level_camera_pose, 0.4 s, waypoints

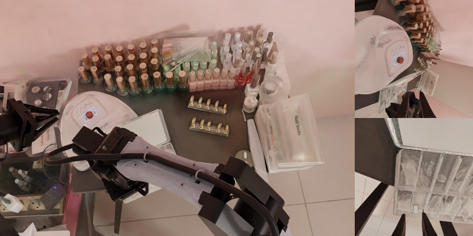R -110 787 208, -1 100 1, 85 1 52, 19. L -277 657 334, 64 53 55, 39 -85 36, 12. Camera 823, 0 89 45, 100 0 0
R472697302499600501585501552019 L431664334564553555539415536012

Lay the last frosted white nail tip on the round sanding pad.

R473701301501600499586499552020
